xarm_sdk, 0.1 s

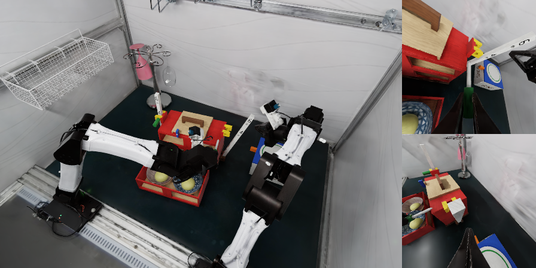R 473 -235 233, 34 84 -43, 93 -37 1, 0. L 324 -123 184, 86 -16 -48, 15 -82 55, 15. Camera -134 -299 817, 61 30 -73, 44 -90 0
right.set_servo_cartesian([473.4, -235.4, 233.3, 178.6, -64.7, 69.7])
right.set_gripper_position(0)
left.set_servo_cartesian([323.9, -123.0, 184.1, 131.1, -43.4, 48.7])
left.set_gripper_position(138)

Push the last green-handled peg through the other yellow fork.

right.set_servo_cartesian([473.3, -235.4, 233.1, 178.7, -64.7, 69.7])
left.set_servo_cartesian([335.3, -134.8, 189.9, 128.8, -42.2, 48.3])
left.set_gripper_position(0)
